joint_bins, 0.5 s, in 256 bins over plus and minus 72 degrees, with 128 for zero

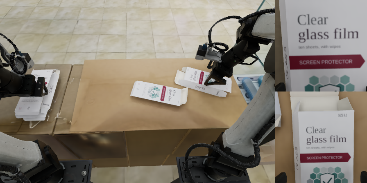R joints -22 109 76 -56 -22 -89, 345 -311 58, 15 34 -93, 92 -39 1, 93. L joints 31 83 49 -39 10 30, 267 366 67, 33 -1 -94, 0 -100 1, 93. Camera -82 4 550, 58 -3 -82, -4 -100 2

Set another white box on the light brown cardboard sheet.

128 129 126 130 128 128 255 128 128 128 128 128 128 255
